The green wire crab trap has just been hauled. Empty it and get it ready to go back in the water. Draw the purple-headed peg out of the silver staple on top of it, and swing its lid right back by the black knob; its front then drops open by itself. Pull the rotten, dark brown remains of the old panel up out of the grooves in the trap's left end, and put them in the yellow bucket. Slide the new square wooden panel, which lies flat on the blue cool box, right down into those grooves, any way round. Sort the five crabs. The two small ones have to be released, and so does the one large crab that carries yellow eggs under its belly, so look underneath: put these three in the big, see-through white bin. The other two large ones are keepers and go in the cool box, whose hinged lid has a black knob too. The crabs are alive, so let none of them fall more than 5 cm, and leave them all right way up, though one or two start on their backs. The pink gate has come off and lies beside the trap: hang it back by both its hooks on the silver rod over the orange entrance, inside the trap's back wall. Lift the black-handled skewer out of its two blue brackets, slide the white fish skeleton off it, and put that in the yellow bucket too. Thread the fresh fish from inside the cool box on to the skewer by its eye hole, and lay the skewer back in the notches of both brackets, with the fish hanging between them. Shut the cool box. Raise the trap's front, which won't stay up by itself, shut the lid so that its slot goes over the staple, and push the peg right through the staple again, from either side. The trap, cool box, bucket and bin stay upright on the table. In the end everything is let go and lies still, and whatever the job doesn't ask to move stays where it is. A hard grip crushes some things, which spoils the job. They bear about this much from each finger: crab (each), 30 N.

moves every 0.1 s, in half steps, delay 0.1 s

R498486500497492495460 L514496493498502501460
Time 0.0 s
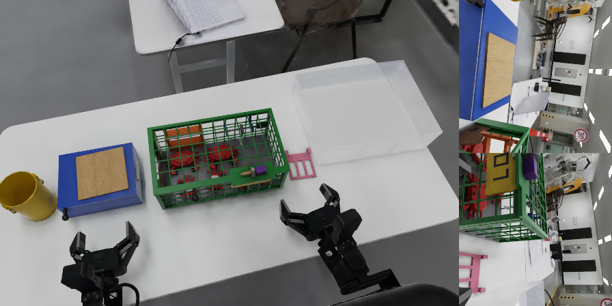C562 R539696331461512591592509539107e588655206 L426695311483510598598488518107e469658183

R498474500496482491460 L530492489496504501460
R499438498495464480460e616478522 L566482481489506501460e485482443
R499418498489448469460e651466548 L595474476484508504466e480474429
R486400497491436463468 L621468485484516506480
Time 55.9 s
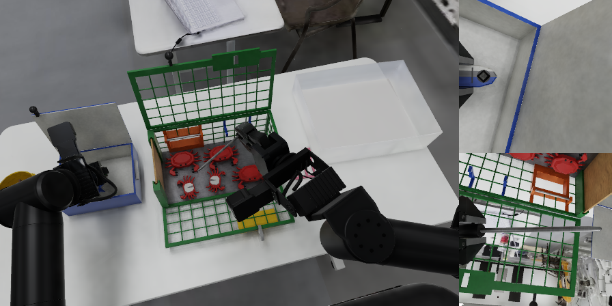C562 R504655346449535578474407526015e609639271 L410706342478587544590501543026e431640242

L536388472533514492490
L562422449548524489490
L585444441561530486490
L597470425562534484490
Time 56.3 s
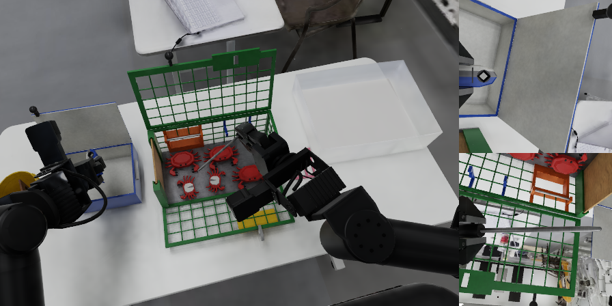C562 R504655346449535578474407526015e609639271 L418682339490574566594485531026e428646226

L602478422563536485490
L602482422563536485490
L605484423562536482490
L606482427563536480490
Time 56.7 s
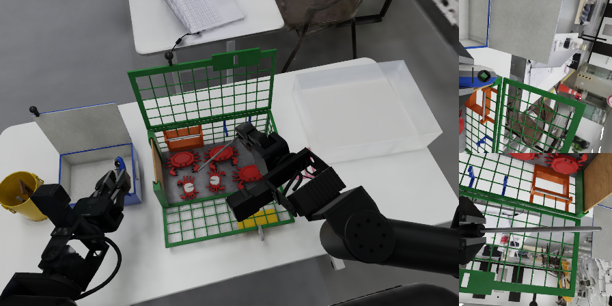C562 R504655346449535578474407526015e609639271 L441670326522524595593467487026e431650189

L606482431563536480490
L603482443561534480490
L601478457561532480490
L591482498551526486490
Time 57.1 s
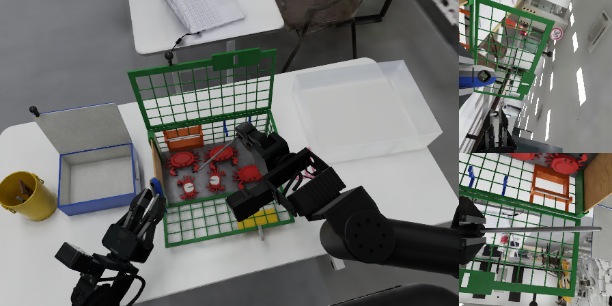C562 R504655346449535578474407526015e609639271 L464663312548474584579472446026e444655185

L583488533538520489490
L557488543525512492490e520514594
L537492540516506494490e500504574
L519500521506504499490
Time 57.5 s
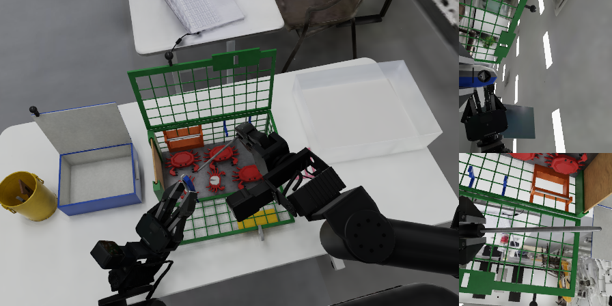C562 R504655346449535578474407526015e609639271 L478660316554451568570481431026e454660200

L508498508
hold
hold
hold
